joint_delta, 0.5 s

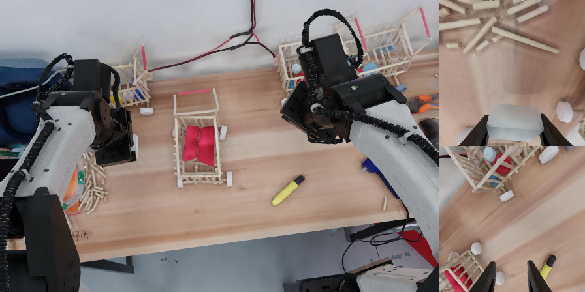R joints 11 86 66 -50 1 51, 328 -165 137, 34 5 -94, -59 -77 -25, 34. L joints -5 104 68 -48 7 -98, 343 179 54, 11 -13 -99, 99 4 11, 53. Camera 53 24 816, 33 -4 -94, -13 -99 0

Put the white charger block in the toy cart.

R508513507477489500501 L372279246770233766495
